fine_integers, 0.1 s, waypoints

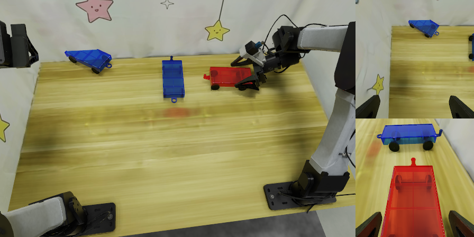R 409 -209 46, 8 84 -54, 100 -10 -1, 92. L 274 348 315, 50 -2 -86, 0 -100 2, 92. Camera -38 87 631, 44 -11 -89, -12 -99 6
40923,-20941,4588,-17055,-15384,-9301,9186,27436,34848,31459,30162,43,8153,9220

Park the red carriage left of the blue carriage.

40673,-20710,4199,-17084,-15389,-9251,9188,27440,34841,31474,30158,36,8163,9220
